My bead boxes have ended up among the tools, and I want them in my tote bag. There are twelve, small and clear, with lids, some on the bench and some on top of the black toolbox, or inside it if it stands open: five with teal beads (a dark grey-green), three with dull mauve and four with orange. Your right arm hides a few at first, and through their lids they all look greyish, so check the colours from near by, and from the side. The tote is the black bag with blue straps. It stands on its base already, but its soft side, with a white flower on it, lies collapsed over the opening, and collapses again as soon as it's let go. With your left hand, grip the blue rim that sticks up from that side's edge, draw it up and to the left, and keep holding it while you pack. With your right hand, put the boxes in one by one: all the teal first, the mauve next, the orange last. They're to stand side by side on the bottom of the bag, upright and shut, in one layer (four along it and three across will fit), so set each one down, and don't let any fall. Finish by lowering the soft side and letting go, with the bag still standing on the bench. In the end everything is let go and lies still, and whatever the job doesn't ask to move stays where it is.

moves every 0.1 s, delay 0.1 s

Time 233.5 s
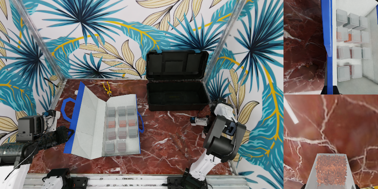C551 R598709344508600494536503593050 L420662323534573560588453507005

R481428499503491501490
R461431491504489503490
R447450482502491505490
R442465483501492506490
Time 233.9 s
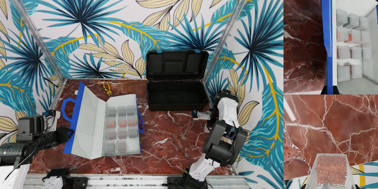C551 R595692345509600499529499596050 L420662323534573560588453507005

R446475486501495505490
R460484488501499504490
R461485487501500504490
R460483487502501504490
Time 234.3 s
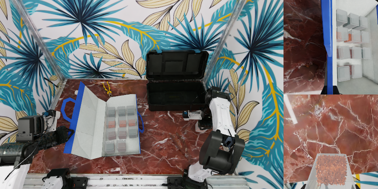C551 R581686343506600500520498598050 L420662323534573560588453507005

R453481488503499504490
R461483489503500504490
R462484488502501505490
R461484487502502505490
